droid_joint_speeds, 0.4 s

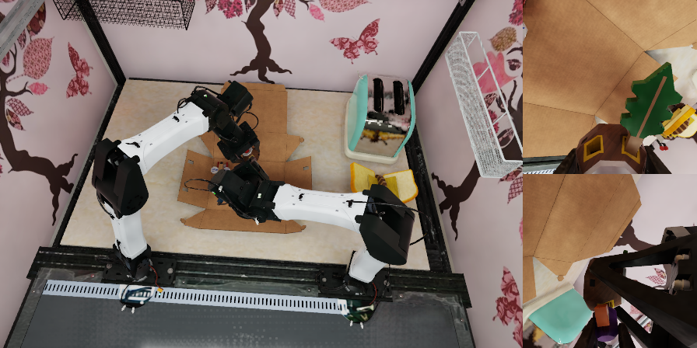R joints 70 94 66 -24 60 -81, 266 1 192, 92 0 -40, 31 63 72, 17. L joints -36 107 98 -63 18 -73, 306 11 171, 5 -43 -90, 53 -75 39, 48. Camera -184 -35 915, 50 1 -87, 6 -100 2

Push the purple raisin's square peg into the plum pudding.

[-0.01, 0.05, 0.03, -0.05, 0.00, 0.04, 0.85, 0.01, 0.00, -0.01, 0.00, 0.01, 0.01, 0.55]
